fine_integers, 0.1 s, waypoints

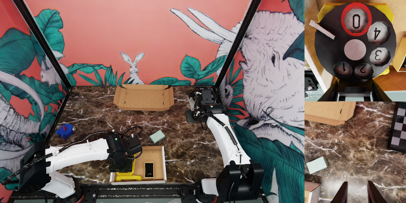R 330 -270 192, 49 8 -87, 18 -98 1, 29. L 99 74 80, -8 -1 -100, 0 -100 1, 53. Camera -126 -58 870, 64 -1 -77, -1 -100 0
33023,-27022,19246,-29864,-2710,-7928,2867,9878,7431,7999,31255,-51,-1205,5284

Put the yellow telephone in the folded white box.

33013,-27018,19235,-29897,-2574,-8010,2816,11109,7942,8752,31421,154,-64,3034
